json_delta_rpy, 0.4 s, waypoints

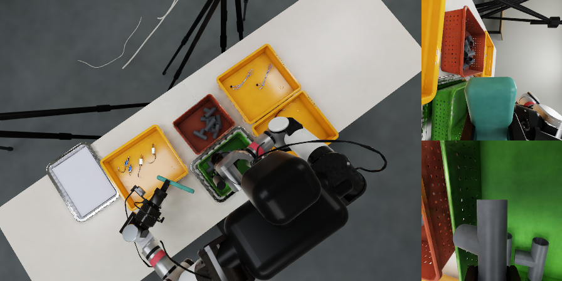R 238 27 110, 24 -3 -97, -97 -5 -23, 22. L 299 278 198, 56 -81 -17, 9 -15 98, 28. Camera 244 81 1271, 9 -6 -99, -58 -81 0

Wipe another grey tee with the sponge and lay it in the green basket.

{"right": {"position": {"x": 0.1, "y": -2.7, "z": -18.9}, "rotation": {"roll": 0.0, "pitch": -0.7, "yaw": 0.0}, "grip": 0.42}, "left": {"rotation": {"roll": 0.0, "pitch": 0.0, "yaw": -0.1}, "grip": 0.00}}
